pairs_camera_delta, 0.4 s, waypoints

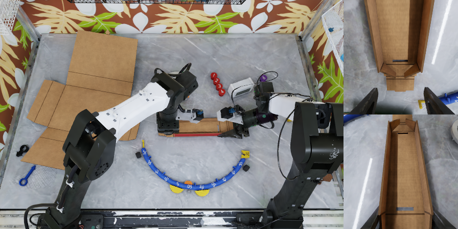R 177 45 904, -78 28 56, -3 -91 41, 60. L -13 35 864, -2 41 91, 3 91 -41, 60. Camera 854, 0 -41 -91

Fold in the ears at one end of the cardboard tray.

R: position x=+3 y=+0 z=+2 rotation rx=+1.1 ry=+1.6 rz=-1.3 grip=-4 | L: position x=+2 y=-3 z=-5 rotation rx=+0.3 ry=+0.3 rz=-0.1 grip=+1
